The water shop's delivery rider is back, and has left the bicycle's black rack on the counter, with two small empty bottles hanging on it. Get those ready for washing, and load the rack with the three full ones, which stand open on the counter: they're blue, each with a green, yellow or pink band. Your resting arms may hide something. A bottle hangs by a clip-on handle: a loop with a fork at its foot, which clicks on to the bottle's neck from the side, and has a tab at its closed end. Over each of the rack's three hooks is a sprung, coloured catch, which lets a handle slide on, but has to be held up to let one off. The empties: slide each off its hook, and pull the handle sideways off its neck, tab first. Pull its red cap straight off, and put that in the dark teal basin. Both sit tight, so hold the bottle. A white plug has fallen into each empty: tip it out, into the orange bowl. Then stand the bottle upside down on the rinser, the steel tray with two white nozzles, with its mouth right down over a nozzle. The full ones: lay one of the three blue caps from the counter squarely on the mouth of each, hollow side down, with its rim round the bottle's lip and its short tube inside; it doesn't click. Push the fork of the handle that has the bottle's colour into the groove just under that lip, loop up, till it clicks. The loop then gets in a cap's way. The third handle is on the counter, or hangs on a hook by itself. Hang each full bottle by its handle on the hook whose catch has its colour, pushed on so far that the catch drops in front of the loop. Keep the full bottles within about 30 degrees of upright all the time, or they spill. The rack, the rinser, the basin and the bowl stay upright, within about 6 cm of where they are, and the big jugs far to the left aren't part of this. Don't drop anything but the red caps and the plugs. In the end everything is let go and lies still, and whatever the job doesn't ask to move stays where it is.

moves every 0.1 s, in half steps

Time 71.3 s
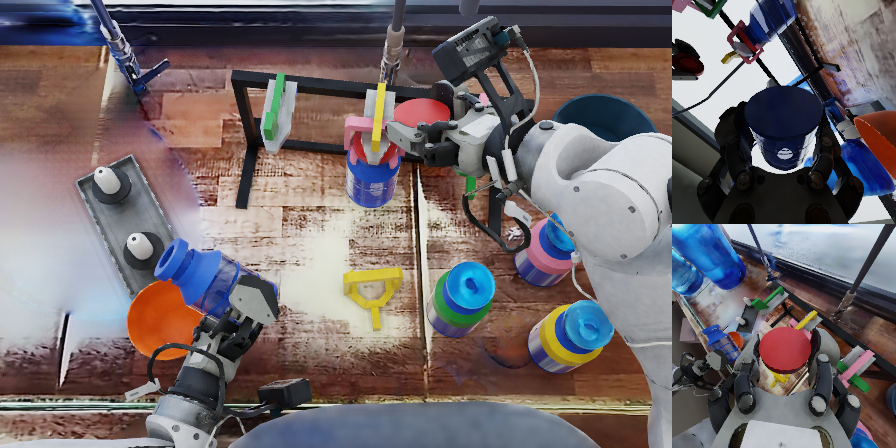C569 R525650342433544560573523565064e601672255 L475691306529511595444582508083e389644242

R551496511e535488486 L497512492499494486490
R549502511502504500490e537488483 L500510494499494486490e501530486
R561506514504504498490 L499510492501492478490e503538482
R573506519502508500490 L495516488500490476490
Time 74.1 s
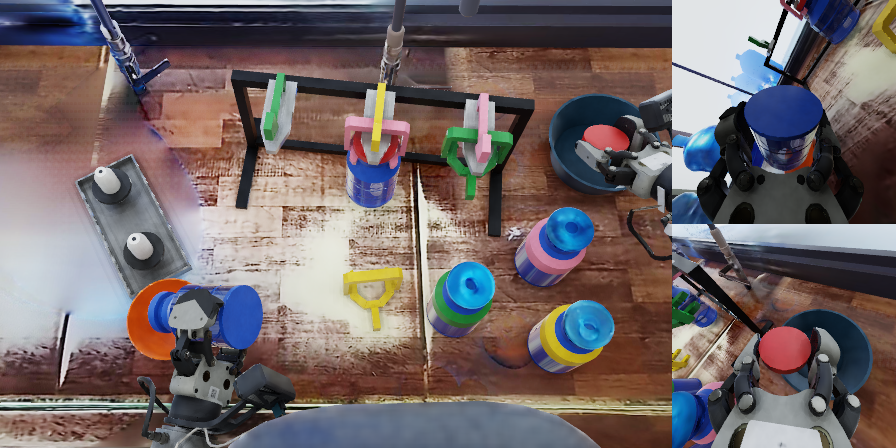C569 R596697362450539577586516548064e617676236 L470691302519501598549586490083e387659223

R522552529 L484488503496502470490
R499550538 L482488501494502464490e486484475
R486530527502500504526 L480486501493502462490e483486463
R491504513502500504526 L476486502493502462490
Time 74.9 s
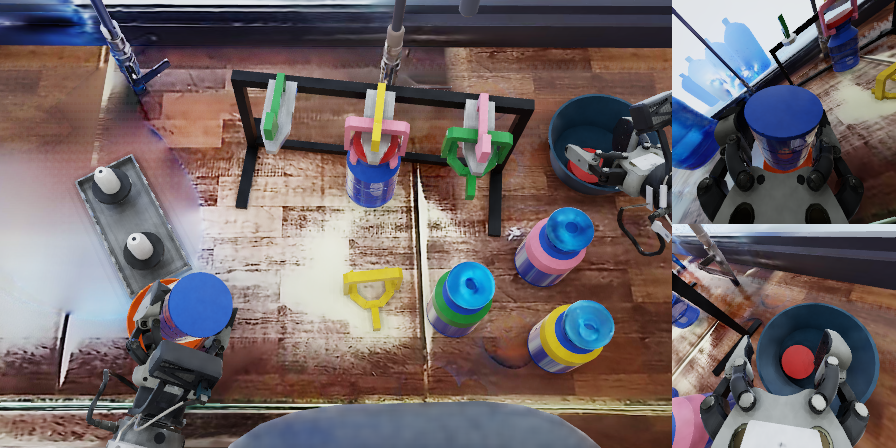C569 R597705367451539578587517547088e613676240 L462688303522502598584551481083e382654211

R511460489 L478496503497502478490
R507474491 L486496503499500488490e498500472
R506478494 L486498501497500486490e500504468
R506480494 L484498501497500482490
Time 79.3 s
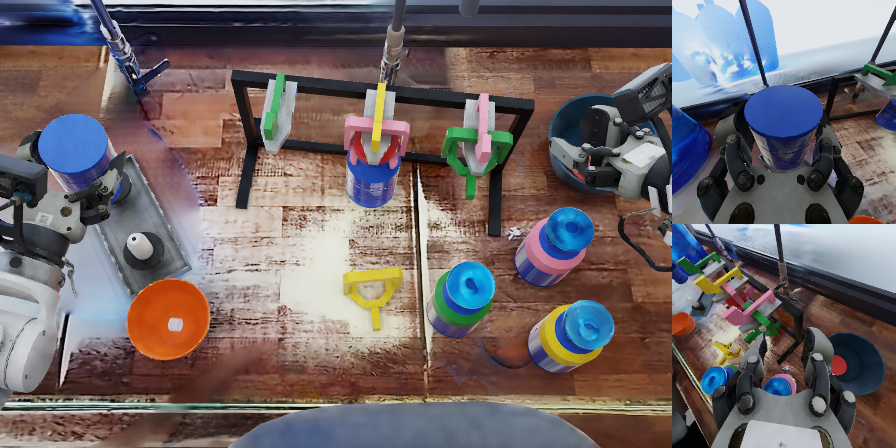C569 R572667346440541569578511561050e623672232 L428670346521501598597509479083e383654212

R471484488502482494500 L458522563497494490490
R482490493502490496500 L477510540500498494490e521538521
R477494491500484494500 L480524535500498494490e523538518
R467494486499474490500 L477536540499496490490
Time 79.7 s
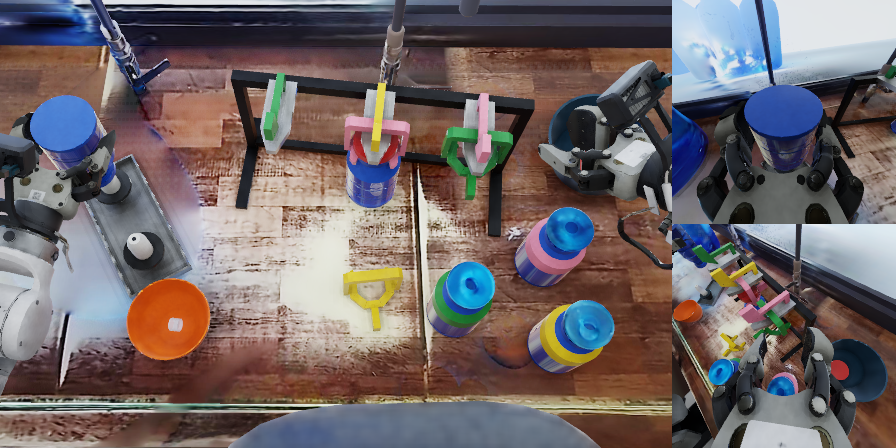C569 R567665344434544561570508571050e622670235 L422674355520501598598504480083e387662217

R473490492502480494500 L478534532499496492490
R473492492502478494500 L493532515
R467496486501472490500 L498538506
R476494494502480494500 L502534502
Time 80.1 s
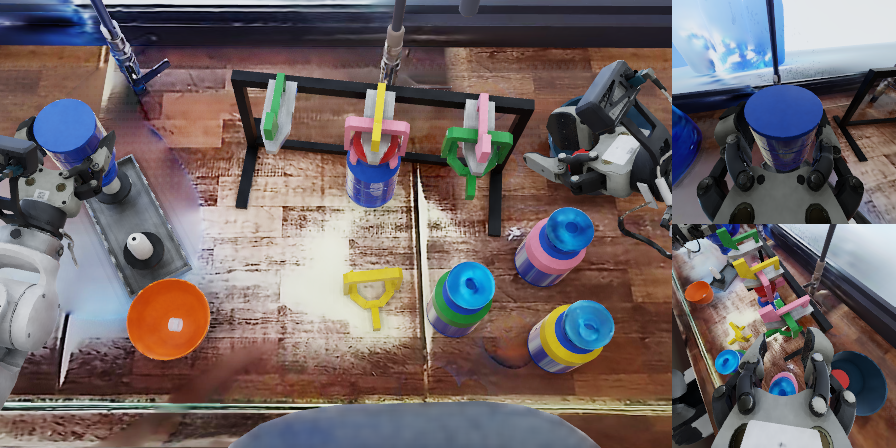C569 R562664341428547550559504581050e621668240 L420681358519500598598502481083e390666219

R478492495502484496500 L502526502
R480498493500484494500 L500524502
R478496493500484494500 L498532500
R482496495502488496500 L500524500
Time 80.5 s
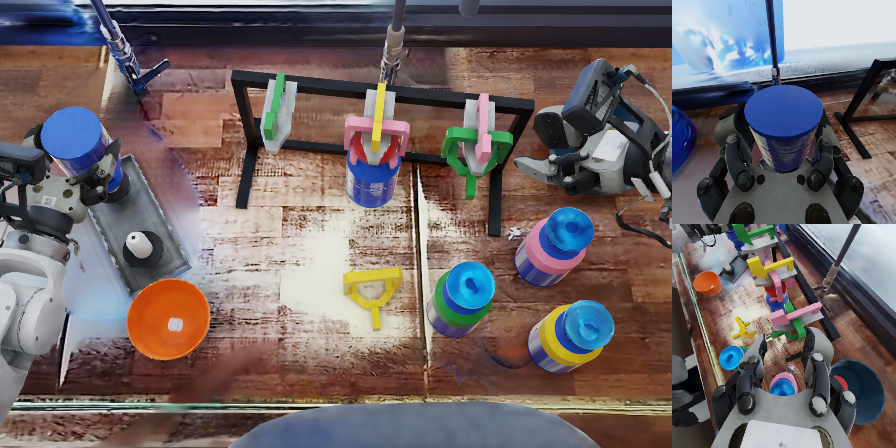C569 R558663340424550542549501587050e620665244 L420686358519500598598502481083e392668220

R486496497502490498500 L500518500
R490500497500492498500e509478507 L502516500
R490500499500494496500e512474505 L502516500
R496500498500494496500 L502516502
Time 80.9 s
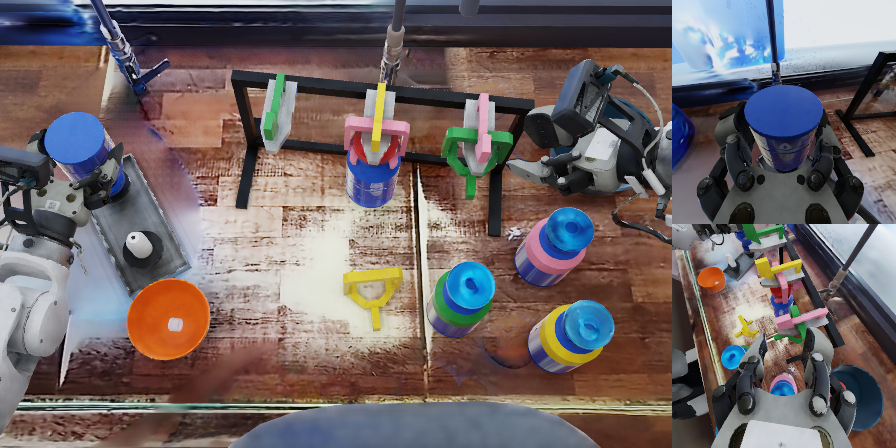C569 R556663339423551538545500590050e621663245 L420689358519500598598502481083e392669220

R494498498500492498500 L502514502
R496500498500494496500 L502510500
R494500498 L502506500
Re506490500 L502504500
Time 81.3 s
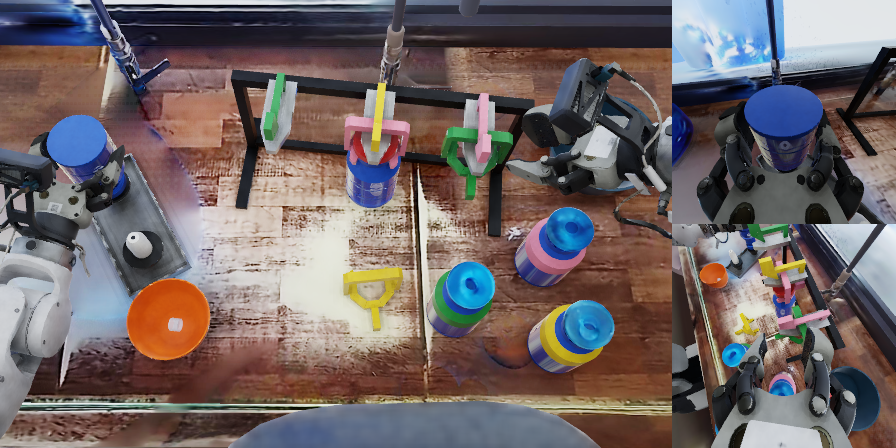C569 R555663338423552535541499591050e620661246 L420691358519500598598502481083e393670220

Re506492500
hold
hold
hold
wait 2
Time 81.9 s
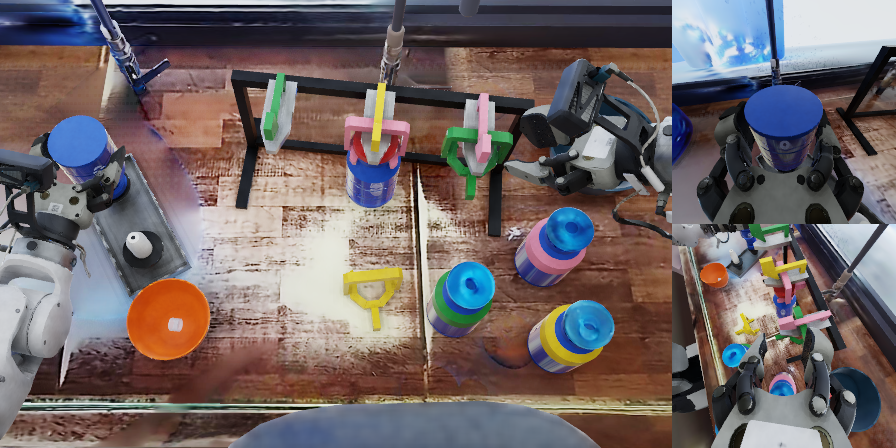C569 R555663338423553535541499591050e621660246 L420691358519500598598502481083e393670220

L500500500500500500532
L500500500500500500532
L500502500498500500525
L500502500498500500507
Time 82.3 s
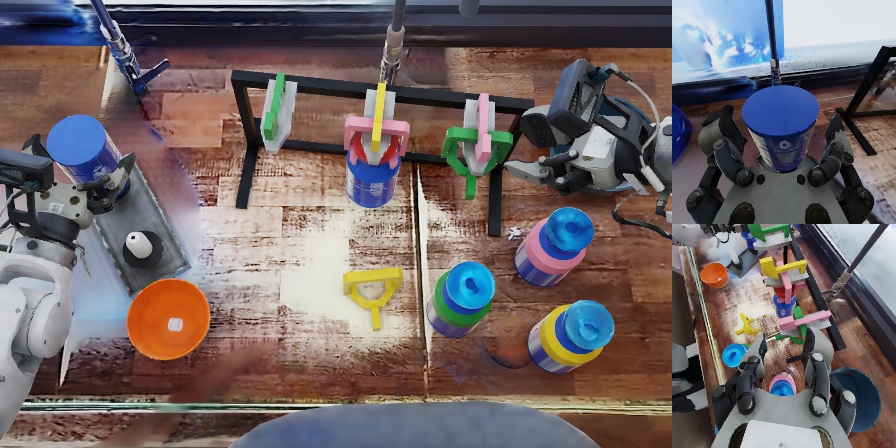C569 R555663338423553535541499591050e621660246 L420691358519500598598502481113e393670220

hold
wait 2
L497498490
L497498478
L495496454
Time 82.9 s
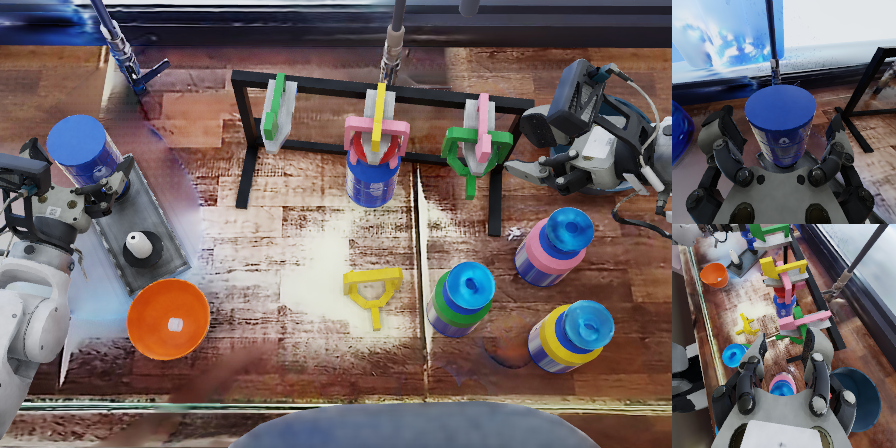C569 R555663338423553535541499591050e621660246 L420690356519500598598502481114e392669219

L496494434
L499494428
L522496434496504500500
L540494441496504502500
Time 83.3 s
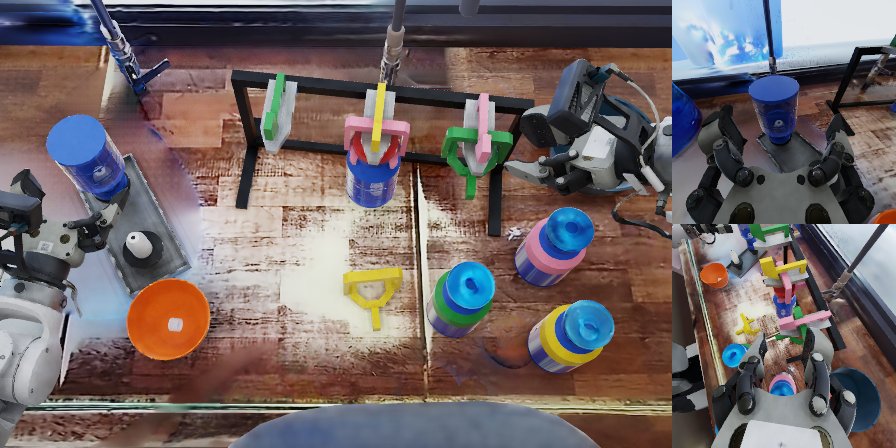C569 R555663338423553535541499591050e621660246 L422688342519501598598502481114e386662209

L541494453e492486470
L552496464496504500500e499498480
L562496474494506500500
L574492475496506500500
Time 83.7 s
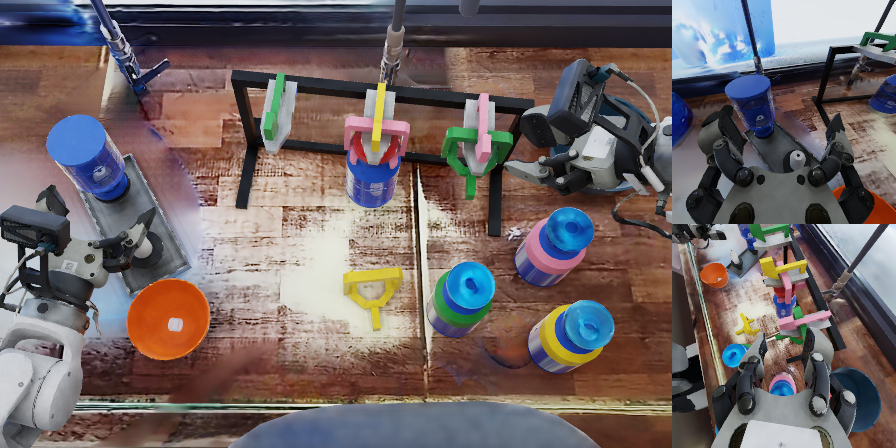C569 R555663338423553535541499591050e621660246 L432686336522504598598502478114e385660205

L549496483
L553496482496504500500
L561496484496504502500
L577492479496508500500
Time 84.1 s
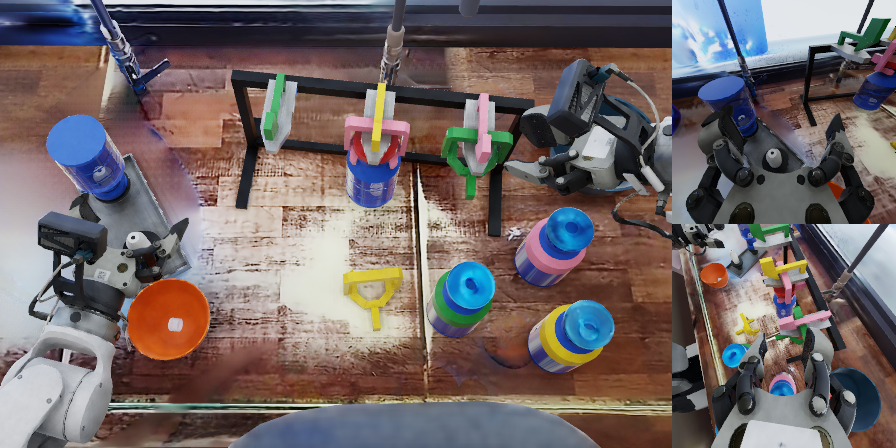C569 R555663338423553535541499591050e621660246 L444686332524507597597503476114e386662206

L551496487
L553494488e516528501
L563496488496502500500e522536505
L579494483496506498500
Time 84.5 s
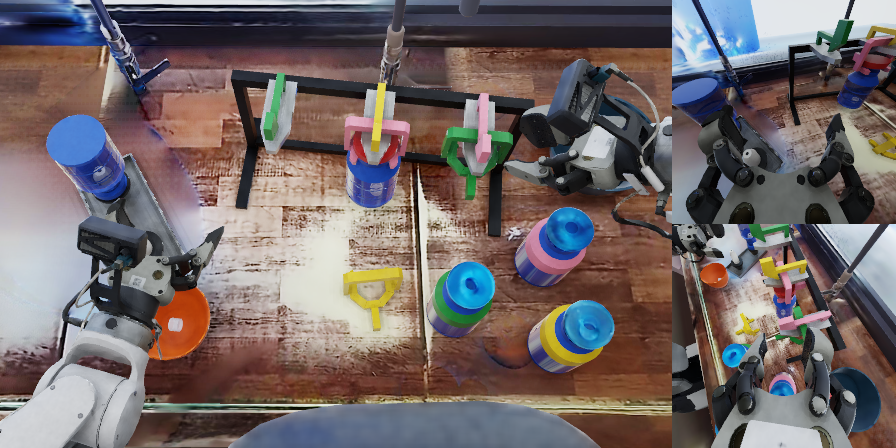C569 R555663338423553535541499591050e621660246 L455685329526510596596503474114e389667207

L551492491
L554496492498504500500
L564496492496504502500
L581494489496506500500
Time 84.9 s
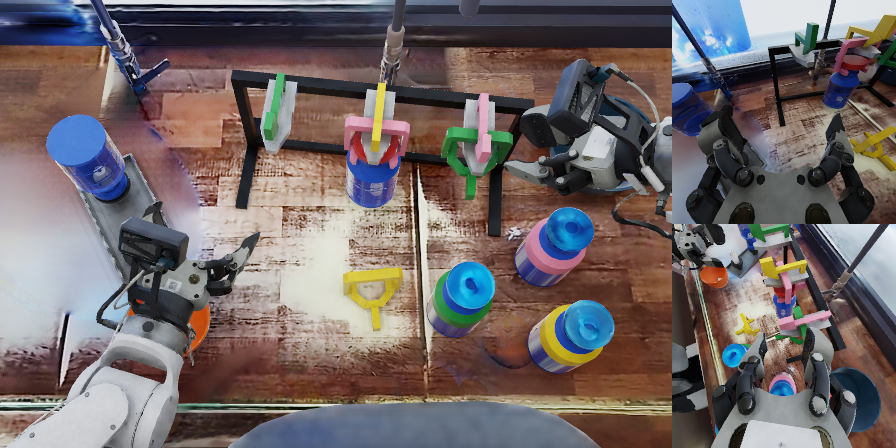C569 R555663338423553535541499591050e621660246 L465684328528512595596503471114e392671210

L554494492
L556496494498504498500
L564498496498504500500
L580496493496506500500e546540527
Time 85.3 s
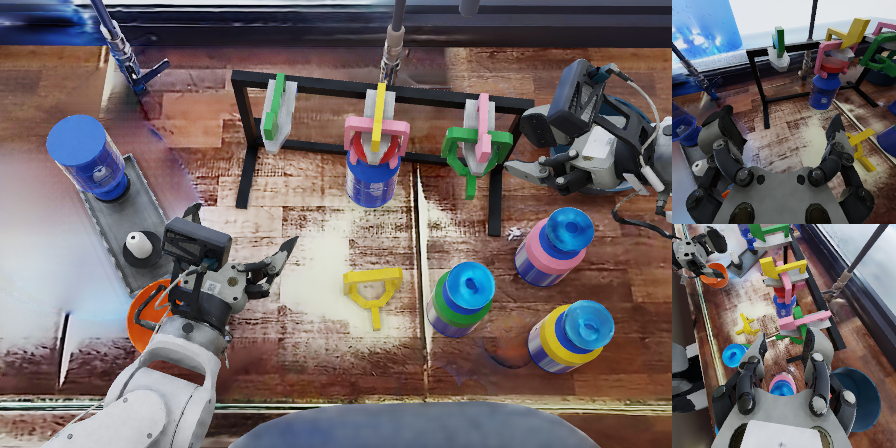C569 R555663338423553535541499591050e621660246 L479684326531514594595503469114e398677215

L554496496e535530516
L554494498498504498500
L566498500496504500500
L580498499494506500500
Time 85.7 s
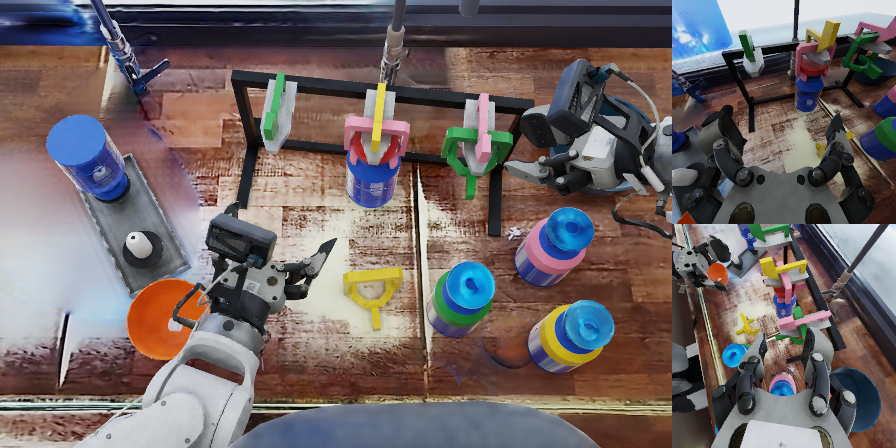C569 R555663338423553535541499591050e621660246 L489684326533517593594502467114e405682220

L554498500498506500500
L552498503498506500500
L565502506494506502500
L578498505494508502500
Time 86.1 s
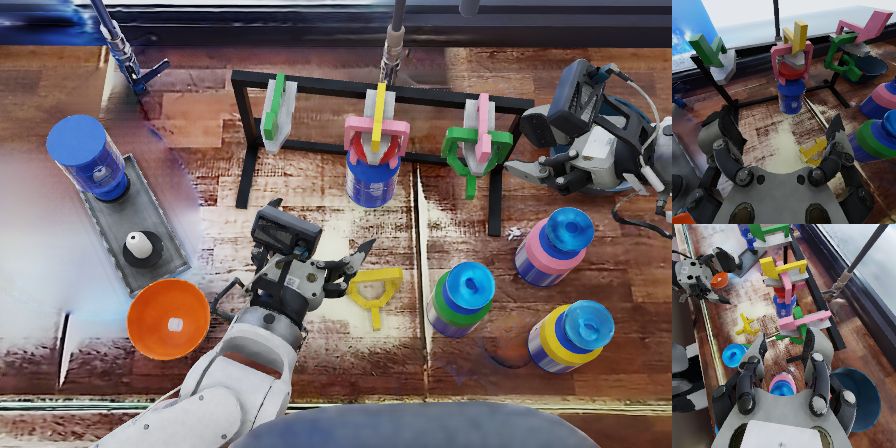C569 R555663338423553535541499591050e621660246 L501684326536520591593502463114e412685226

L552496505496506502500
L552500505494506502463e544514521
L565502508492508503463e554514526
L577500509492508501474
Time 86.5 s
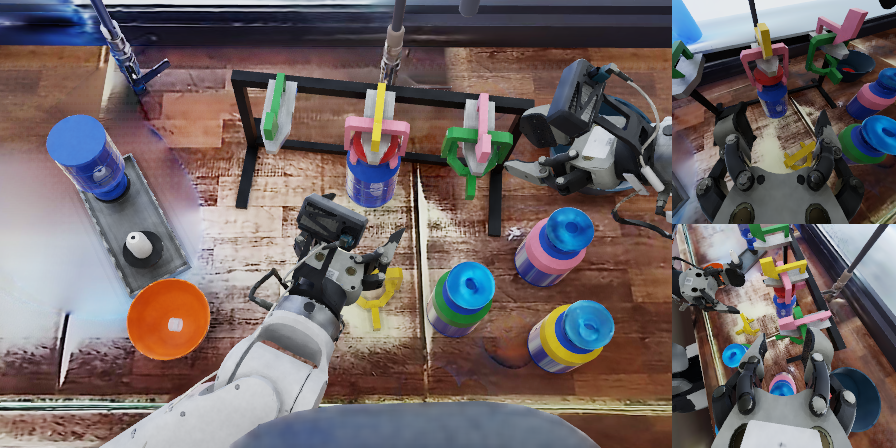C569 R555663338423553535541499591050e621660246 L514684327540525588591502458085e421687232

L551498509496506500493
L553500509496508502500
L555504510492508503500
L559502508492508503500
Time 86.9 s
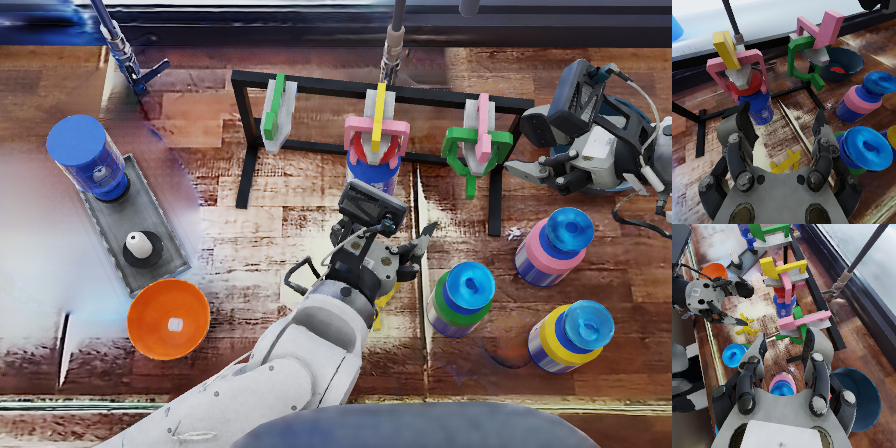C569 R555663338423553535541499591050e621660246 L526684330545530584588501453079e430687239

L547500509494506502500
L539502507496506502500
L530502506496504500500
L524502504496504500500
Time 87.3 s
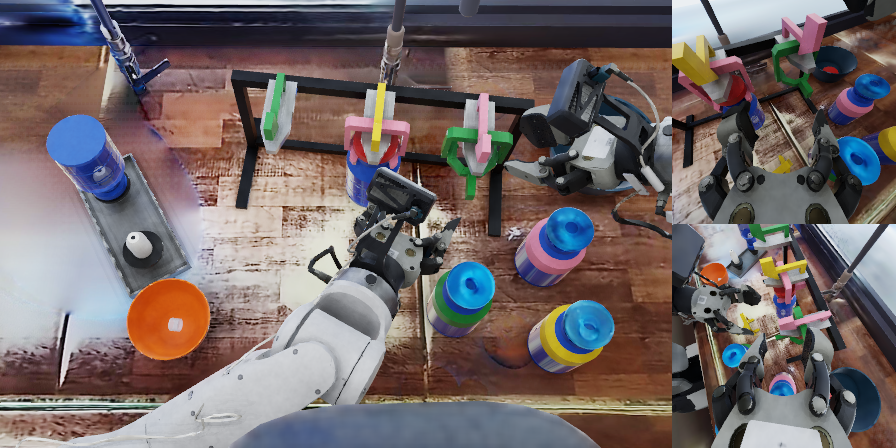C569 R555663338423553535541499591050e621660246 L533684331547533582587500450079e435686243

L520502503
L516502503498502502500
L516502501
L516500501498504500500
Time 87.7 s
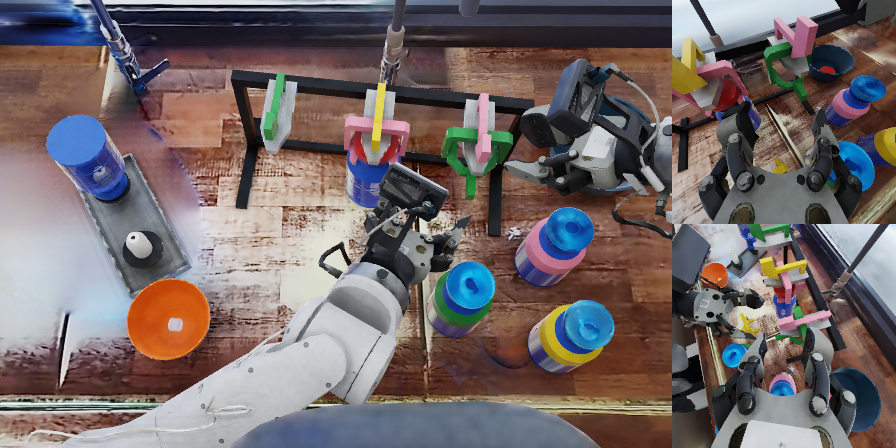C569 R555663338423553535541499591050e621660246 L536685332548535581586500449079e438686245

L514502501
L510502503
L506498504
L504500502
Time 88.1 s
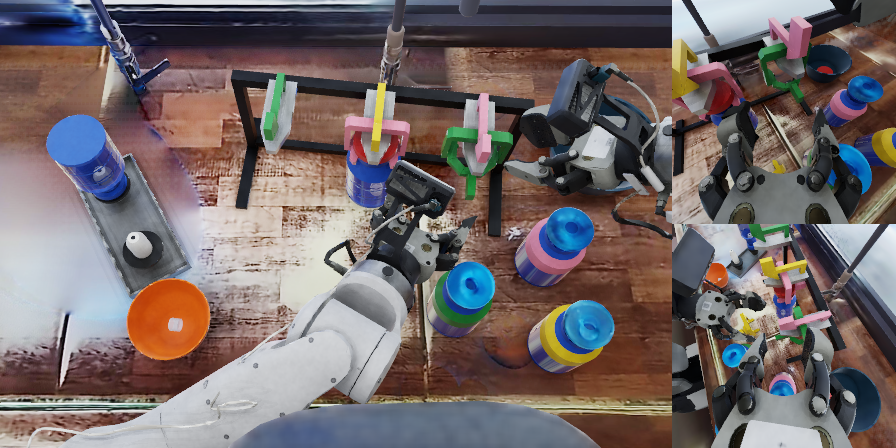C569 R555663338423553535541499591050e621660246 L537685332549535580585499448079e439686245

hold
hold
R485510509 L513508517
R469522516 L524516534
R457528515 L529522546
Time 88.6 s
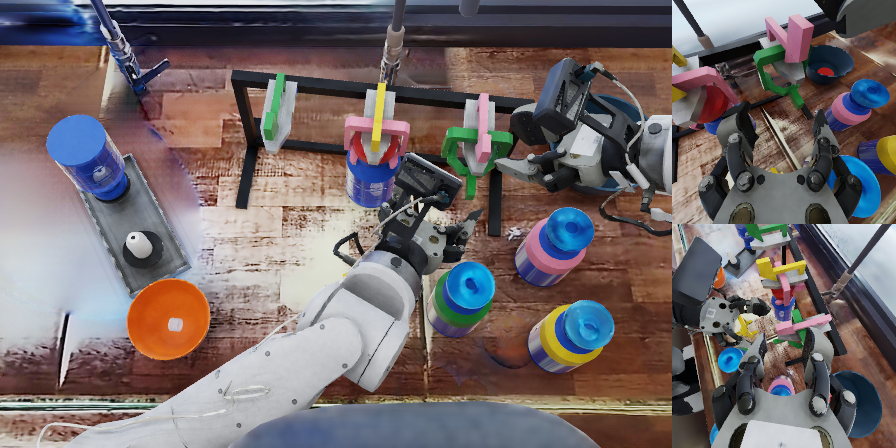C569 R551665340423553536541498591050e619662248 L541687336549535580585500448079e442685247

R457528515 L529522550
R469522510 L520514537
R480514505 L512508523
R492506503498500502474 L505502510500500500460
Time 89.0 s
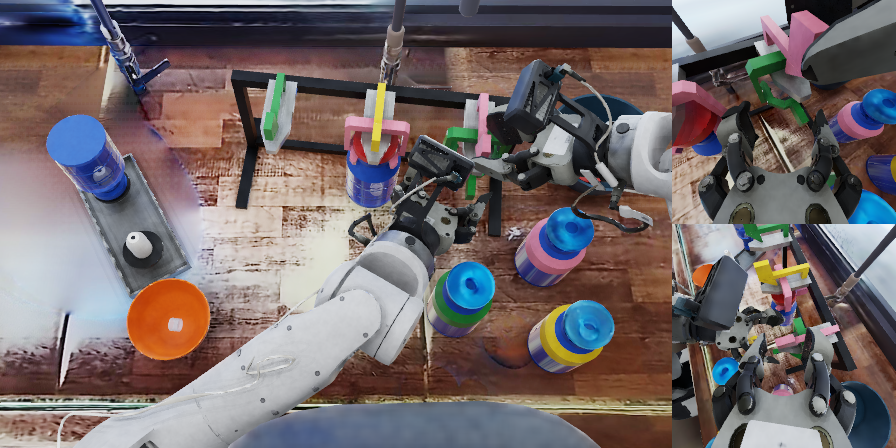C569 R547668342423553535541499591050e616663250 L544690342549535580585500448079e448684249

R496504500498500502474 L502502504498500500460
R498504500500500500483 L500500502498500500460
R498504500500500500495 L500500502500500500460
R498504500500500500495 L500500500500500500463
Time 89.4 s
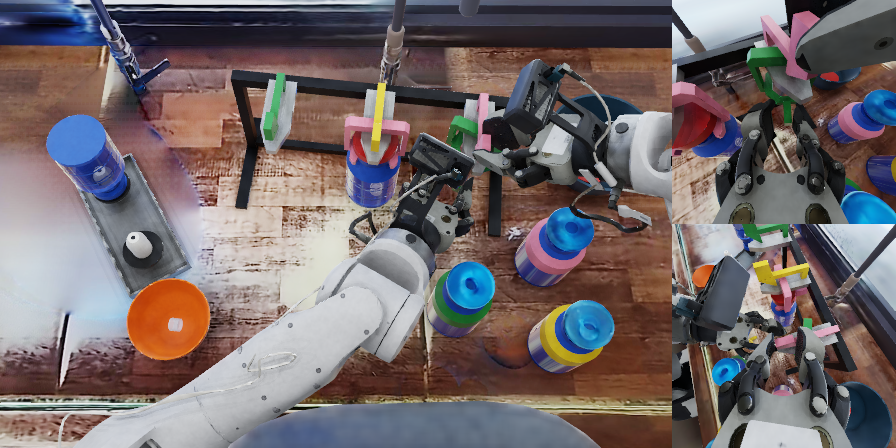C569 R546668342423552536541499591029e616664250 L544690343549535580585499448016e448683250

R498504498500500500495 L500500500500500500478
R498504498498500500505 L500500500500500500490
R498504498 L500500500500500500490
R498504498 L500500500500500500490
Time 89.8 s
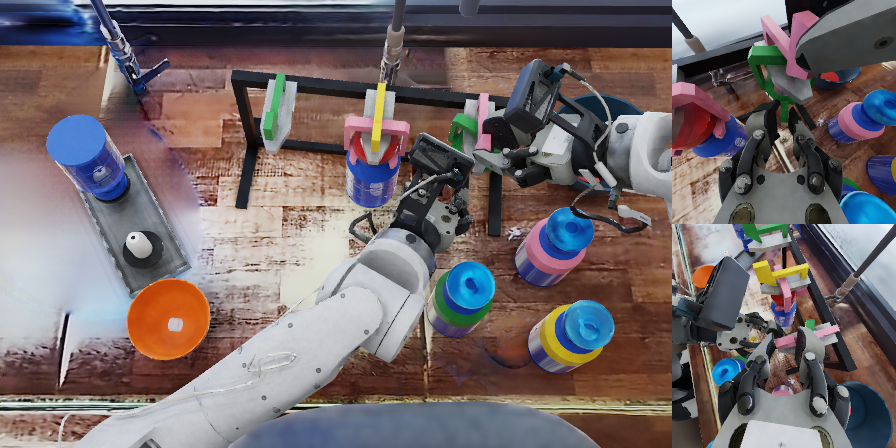C569 R546668343423552536541499591028e616664250 L544690343549535580585499448010e448683250

R498496504
R499488508
R499476516 L500496498
R501468522 L500494498
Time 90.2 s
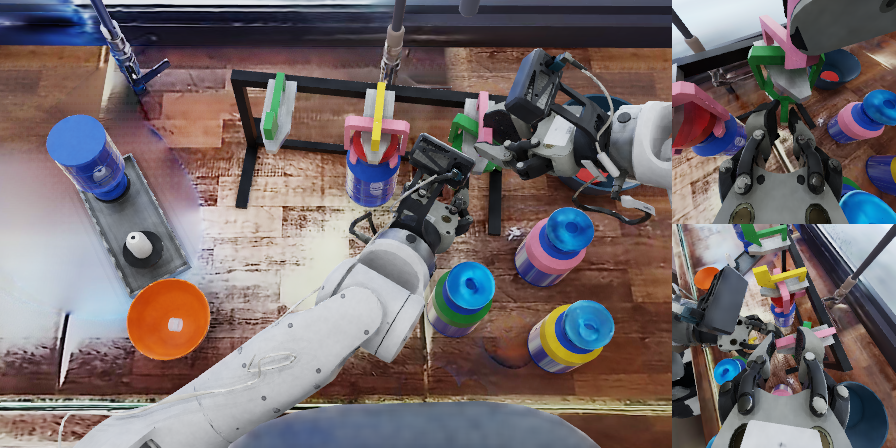C569 R547666344423553535541500591027e615662252 L544689343549536580585499448010e448684249

R501472520e499474516 L496492474
R499474516e503476512 L493494452
R501480510 L489500433
R507486510 L489516419
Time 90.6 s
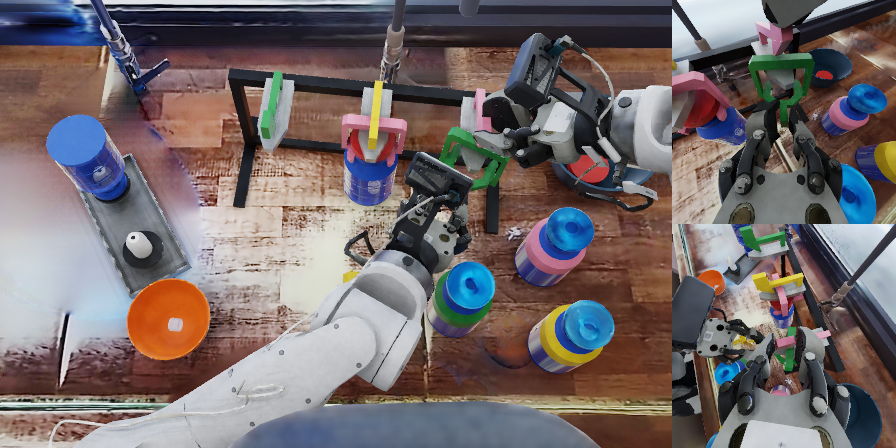C569 R546663346422553534540500592028e614659254 L542686334549534581586499449010e444685246

R506492506 L491514449
R506494504 L472512466
R506496504 L448510469e453514463
R504510494 L438510470498504502490e445512460
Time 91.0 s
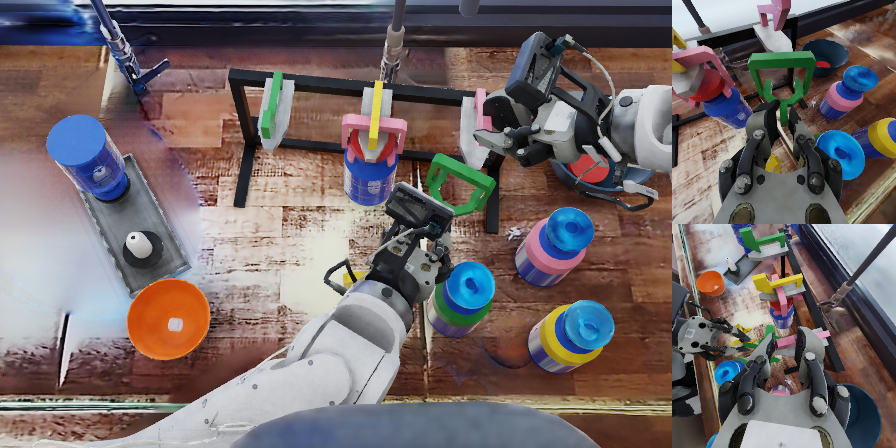C569 R546663346422553534540500591028e615659254 L536688326550535579585500447010e436688241

R503522484 L442508476498506502490
R503530480 L455504483498510500490
R503528482 L469504486498516500490
R503520488500500500523e513500485 L475504490500518500490
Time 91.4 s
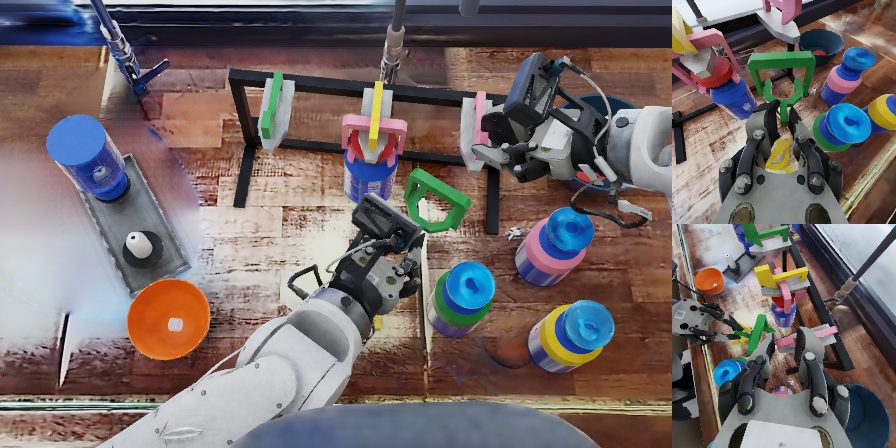C569 R546667343422552535541499591030e617661250 L529689322557536574579500439010e426687236

R502514494500500500522 L479504491500518502490
R510498493500500498516 L481506489500518502490
R516482493 L481502491500518500490
R519460481 L481502491500518500490
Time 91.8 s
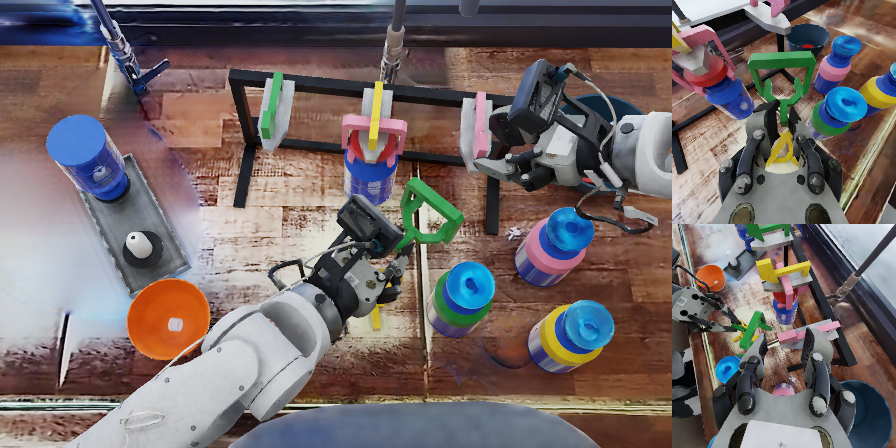C569 R547666341422553535541500591049e619660249 L526690320567537565570500428010e419685235

R516440469 L484504493500516502490
R514442473 L486502495500512502490
R494458466504508502500 L486502495500512500490
R471468454506514504500 L484504493500516500490
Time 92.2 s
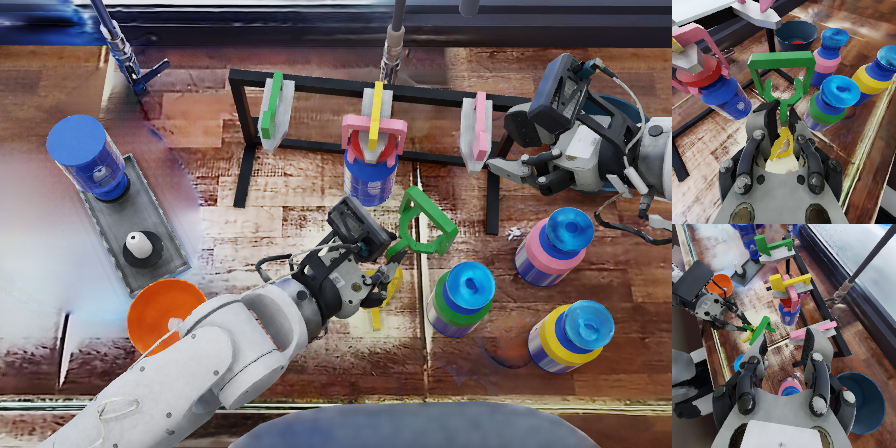C569 R547657335423551539545500589049e624657245 L523691317573538557561500421010e414683235

R473482460506506502500 L486504499498510502490
R487512461506512502540 L486502499500510502490
R493532458508526505540 L489502491500518500490
R496556444508530505540 L484506493498518502490
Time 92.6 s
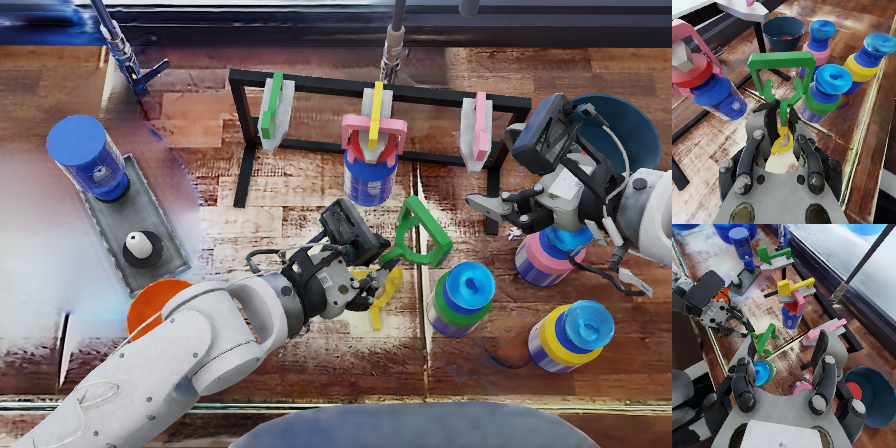C569 R544658327428545552557497582086e629658234 L521692315579539548552500414010e411680235

R502566444508530503534 L484504495500516502490
R505556458504520502523 L488500497500510502490e494496496
R503556458504520502511 L490504495500510502490e496498496
R505556460508528505500 L493504488500514500490
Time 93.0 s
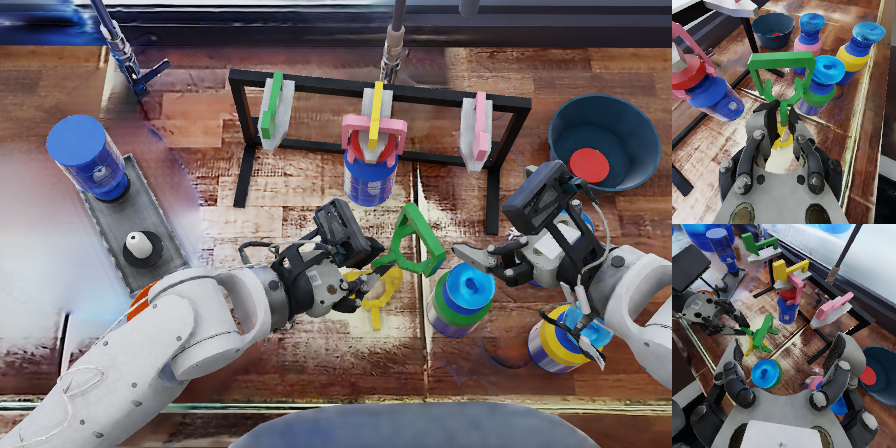C569 R545666321436540566570495571114e635656221 L520692314582540541544501410010e409679235

R499554456504520504500 L491504493498512500490
R499556454504520502500e509492459 L490502495498512500490
R503556458508528505500e503504462 L491502491500514500490
R495552456504520506500 L492504495500510500490
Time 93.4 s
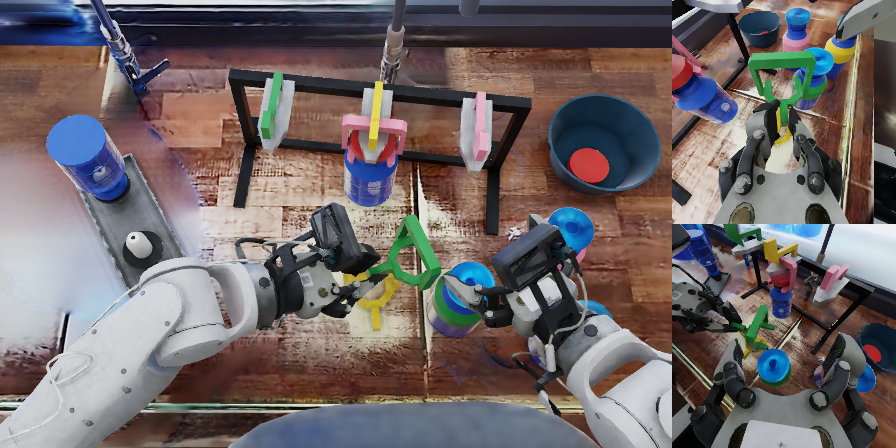C569 R546677313450532581584493554114e637654211 L518693311586540531534500406010e407677236

R495556454502520506500 L493502492500512502490
R499556456507526508500 L493504486500516502490
R491554456503518508500 L493504490500512500490
R493552456503520508500 L495506490498510500490
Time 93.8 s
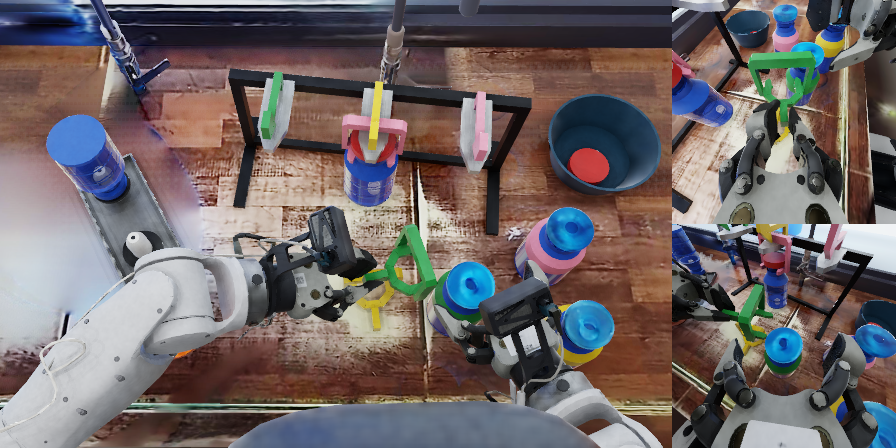C569 R547686306461527588591494542114e636659207 L517694309588540524526500403010e406676237

R499552456509528507500 L495506486498514502490
R491552458503522508500 L495504490500512502490
R493556460503522508500e452568447 L493504492500512502490
R501554460509528509500e437576428 L495504486498516500490
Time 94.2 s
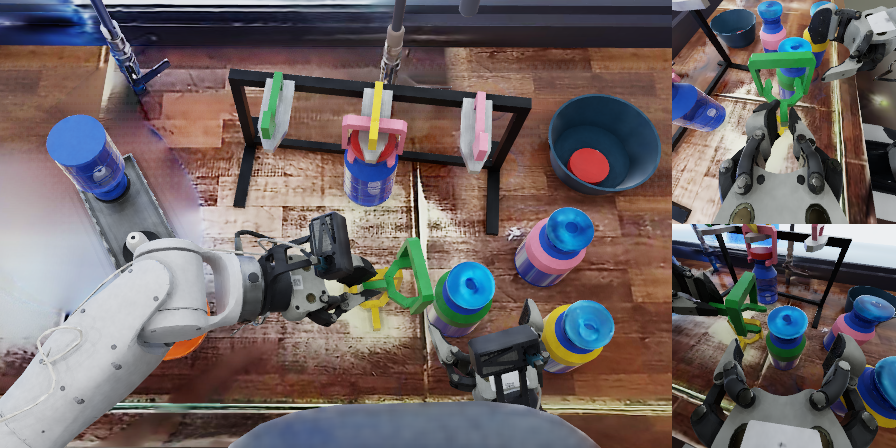C569 R548695299479518596597495522114e628672199 L517694306590542514515500401010e406674239

R499558460501524510500 L495504490498512500490
R495550492498516506500 L510504493500508500490
R496538524504514504500e432558466 L524504492500510500490
R497526540504510504500e434554472 L526500494500508500490
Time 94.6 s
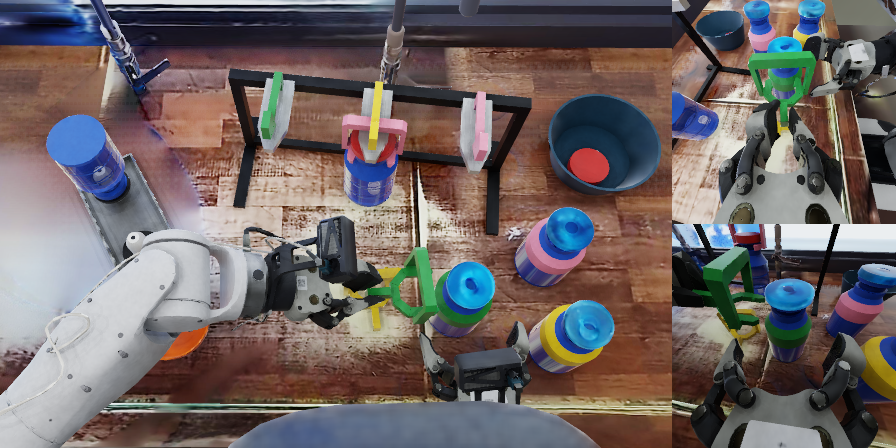C569 R546704298489516598599499511114e617683191 L519695304591542507508500400010e408674241

R501516540498506504500 L520500501
R503504538 L516500501
R500500534e468524496 L512502501e499490512
R500502526e463522486 L510500501e495486512
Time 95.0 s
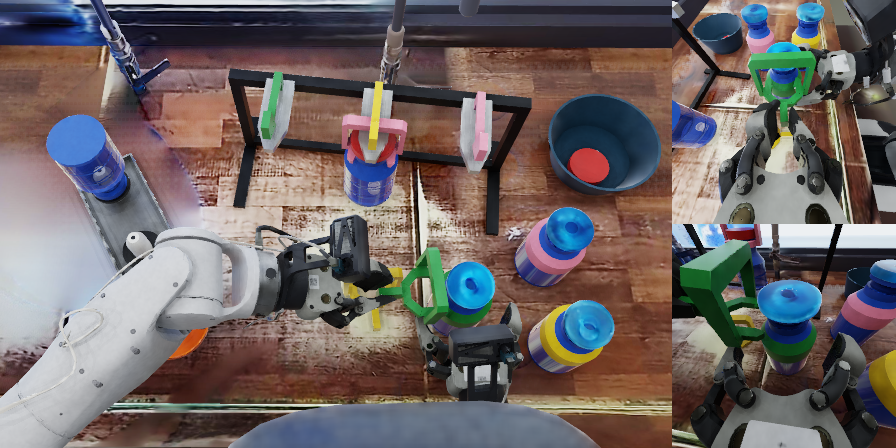C569 R546705305490516598599499510114e611688190 L522695304591542506507500400010e409674243

R503504520 L506500500
R503502512
R503500512
R501500512e477512489
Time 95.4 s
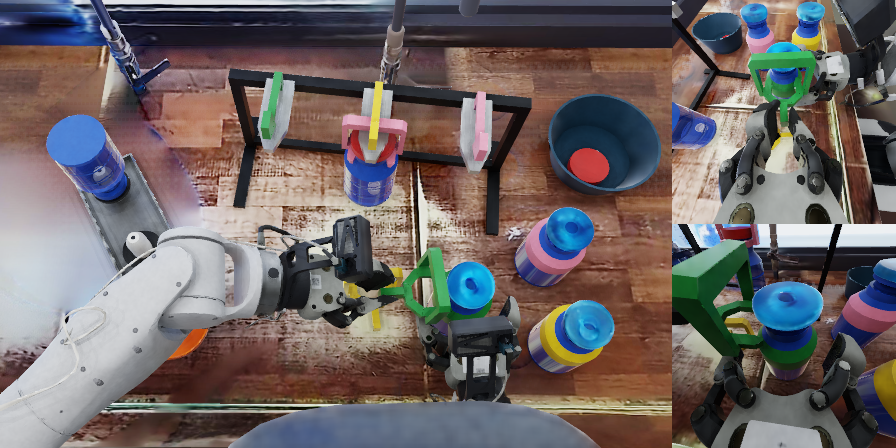C569 R546706307490516598599500510114e607690190 L522695304591542506507500400010e409673244

R501500514e473514488
R505504514
R503504514 Le492488507
R505502510502502498460 Le492488507
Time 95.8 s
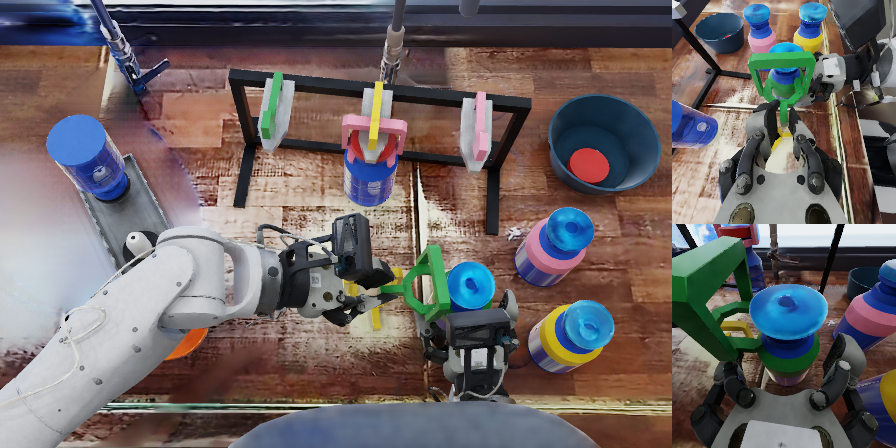C569 R545707309490516598600500510109e604691189 L522695305591542507508500400010e409672245

R504498506502502500460 L502502496
R502498502500502500471 L500504496
R500498502500500500490
R500498502500500500492
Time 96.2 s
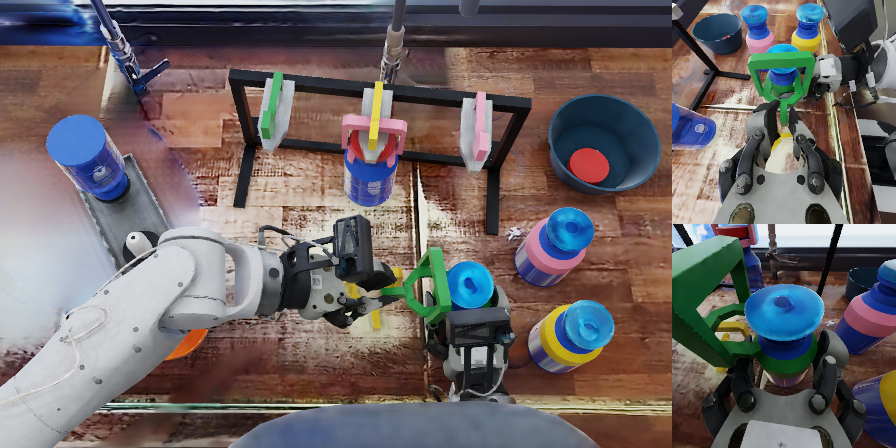C569 R546707310491516598600499509082e604692189 L523695304591542506507500400010e408671245

R502498502500500500492
R502498502500500500492
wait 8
L500500500500500496490
L500498500499500492490
L500496500501500486490
